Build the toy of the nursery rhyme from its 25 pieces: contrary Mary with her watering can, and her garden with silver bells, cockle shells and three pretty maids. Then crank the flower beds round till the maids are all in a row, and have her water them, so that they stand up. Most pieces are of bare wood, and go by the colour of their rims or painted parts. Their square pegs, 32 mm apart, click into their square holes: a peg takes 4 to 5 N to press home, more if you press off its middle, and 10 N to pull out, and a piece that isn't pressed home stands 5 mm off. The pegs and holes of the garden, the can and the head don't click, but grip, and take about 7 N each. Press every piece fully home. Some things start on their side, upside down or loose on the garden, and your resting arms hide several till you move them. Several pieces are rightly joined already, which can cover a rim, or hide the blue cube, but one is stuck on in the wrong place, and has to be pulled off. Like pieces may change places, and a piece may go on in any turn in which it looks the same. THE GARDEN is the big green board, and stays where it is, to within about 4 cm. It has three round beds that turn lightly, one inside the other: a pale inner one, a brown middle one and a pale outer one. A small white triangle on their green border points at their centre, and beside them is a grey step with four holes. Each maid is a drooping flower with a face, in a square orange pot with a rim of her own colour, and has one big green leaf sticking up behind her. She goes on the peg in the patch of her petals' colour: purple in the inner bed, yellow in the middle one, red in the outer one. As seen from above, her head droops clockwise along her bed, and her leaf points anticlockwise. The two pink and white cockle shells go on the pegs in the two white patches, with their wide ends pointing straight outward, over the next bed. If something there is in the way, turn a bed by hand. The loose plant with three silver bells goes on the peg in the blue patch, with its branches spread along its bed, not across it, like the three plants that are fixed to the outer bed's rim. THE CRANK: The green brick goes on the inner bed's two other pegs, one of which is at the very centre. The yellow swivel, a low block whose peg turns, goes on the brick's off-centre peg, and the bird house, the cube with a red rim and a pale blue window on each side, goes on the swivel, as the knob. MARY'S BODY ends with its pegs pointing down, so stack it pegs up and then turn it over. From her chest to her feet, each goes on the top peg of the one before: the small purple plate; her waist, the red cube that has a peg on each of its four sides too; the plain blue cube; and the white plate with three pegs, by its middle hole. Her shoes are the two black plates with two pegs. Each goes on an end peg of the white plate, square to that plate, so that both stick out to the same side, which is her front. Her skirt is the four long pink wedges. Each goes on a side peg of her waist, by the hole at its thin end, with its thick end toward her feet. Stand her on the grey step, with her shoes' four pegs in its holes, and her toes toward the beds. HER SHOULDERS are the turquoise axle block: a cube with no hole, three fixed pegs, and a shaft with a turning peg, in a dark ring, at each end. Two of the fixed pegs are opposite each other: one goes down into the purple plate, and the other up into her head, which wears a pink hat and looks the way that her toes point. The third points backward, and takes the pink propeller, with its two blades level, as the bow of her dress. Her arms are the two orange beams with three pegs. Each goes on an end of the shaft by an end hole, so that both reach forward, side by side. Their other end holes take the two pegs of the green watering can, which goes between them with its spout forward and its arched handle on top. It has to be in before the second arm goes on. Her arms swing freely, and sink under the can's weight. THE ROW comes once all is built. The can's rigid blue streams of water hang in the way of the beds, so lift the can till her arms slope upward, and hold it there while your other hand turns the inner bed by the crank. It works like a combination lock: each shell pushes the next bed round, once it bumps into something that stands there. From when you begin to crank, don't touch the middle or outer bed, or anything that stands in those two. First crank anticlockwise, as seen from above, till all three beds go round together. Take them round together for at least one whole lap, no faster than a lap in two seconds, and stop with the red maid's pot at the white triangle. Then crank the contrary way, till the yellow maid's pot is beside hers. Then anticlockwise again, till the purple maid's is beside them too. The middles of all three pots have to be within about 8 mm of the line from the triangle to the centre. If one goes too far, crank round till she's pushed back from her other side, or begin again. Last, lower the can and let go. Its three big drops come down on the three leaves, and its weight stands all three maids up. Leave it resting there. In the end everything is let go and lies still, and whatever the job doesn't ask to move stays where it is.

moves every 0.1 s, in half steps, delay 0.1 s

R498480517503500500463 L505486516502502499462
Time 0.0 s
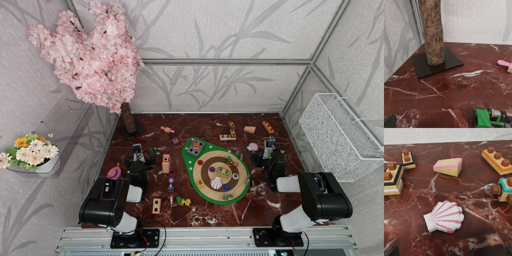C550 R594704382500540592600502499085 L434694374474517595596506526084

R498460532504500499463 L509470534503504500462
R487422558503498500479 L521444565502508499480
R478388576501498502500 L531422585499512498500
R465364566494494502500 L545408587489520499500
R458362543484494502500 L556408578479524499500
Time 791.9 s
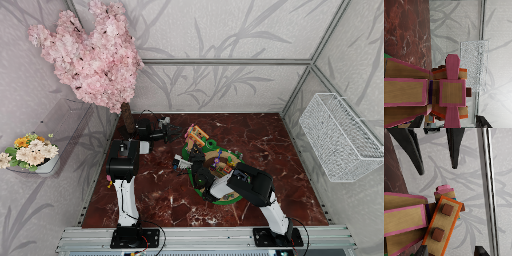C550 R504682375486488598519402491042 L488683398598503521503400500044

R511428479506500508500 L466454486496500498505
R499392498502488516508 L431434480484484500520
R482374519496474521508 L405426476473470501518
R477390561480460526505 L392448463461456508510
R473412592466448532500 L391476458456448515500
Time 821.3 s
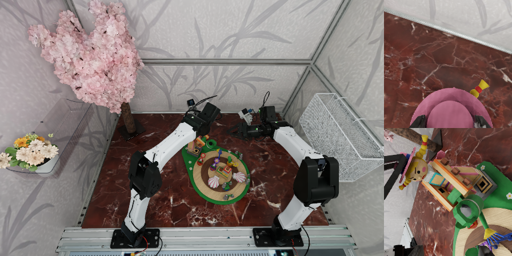C550 R546669384415546525552579531049 L503664398482563576594487533041

L477652434443510522490
L489628450453512524490
L495576471471508518490
L501526492492504509490
L499518496493504508490
L498514497497502505490
L498514497495502507490
L499514496495502507490
L499514496495502507490
L499514496495502507490
L499516496495502507490
L499516496495502507490
L498516497495502507490
L498516497495502507490
L499508498497502502490
L500500500500500500490
L500500500500500500525
L502500499500500500525
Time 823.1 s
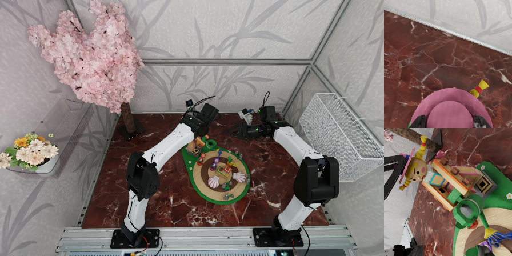C550 R546669384415546525552579531049 L503665397483563576593486533053

L502500499500500500523
L504498502
L505498503
L505498503
L507484487
L511472471
L513460442505502493500
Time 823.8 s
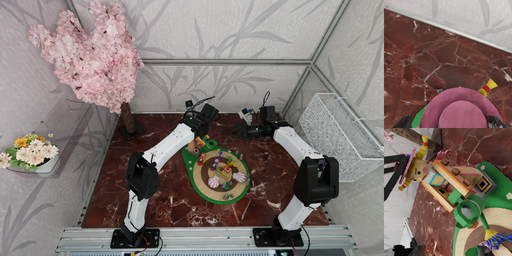C550 R546669384415546525552579531049 L502665396481563575593487534065

L515448412507504489500
L509458399517510476486
L501470400524512466486
L492482428531514455485
L503474465542512444492
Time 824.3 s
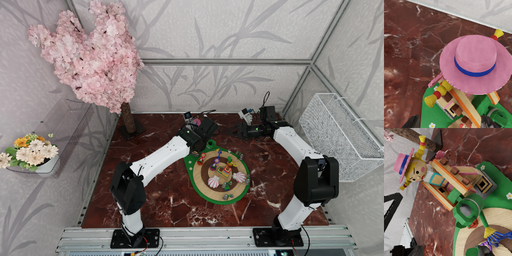C550 R546669384415546525552579531049 L498674374490567573595486527047

L518444501555512431500
L524424517562512423500
L527412527565512421500
L520412532565512421500
L520408538565514424500
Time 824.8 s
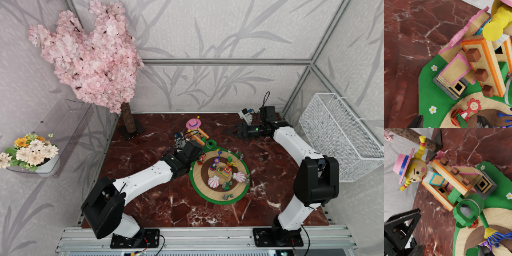C550 R546669384415546525552579531049 L496685369511559580590461517045

L521404540566514423500
L521396542568516424500
L521392542569516423500
L520390548569516423500
L520396551566516425500
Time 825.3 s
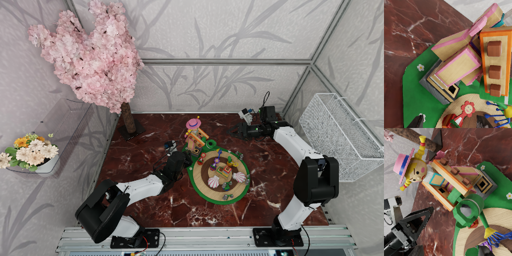C550 R546669384415546525552579531049 L494694371532541586576435503045

L520392551563514431500
L520380548563512435500
L523366548560510443500
L520366545556506451500
L514364534549502462500
